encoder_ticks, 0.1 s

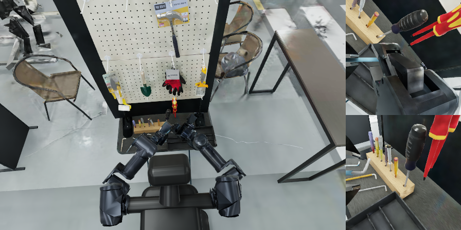R joints -23 -19 33 -95 -115 18 -57, 523 -18 229, 51 48 -71, -40 -60 -70, 39. L joints -23 14 -37 -117 8 84 -7, 484 20 227, 59 -32 -74, -66 -72 -22, 6. Camera -159 -25 1448, 55 -1 -84, -6 -100 -3
1789,1827,2423,967,736,2250,1405,39,1789,2208,1624,714,2141,3005,1973,6

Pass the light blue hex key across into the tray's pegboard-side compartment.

1785,1821,2430,966,736,2248,1405,38,1787,2206,1623,712,2141,3007,1974,0
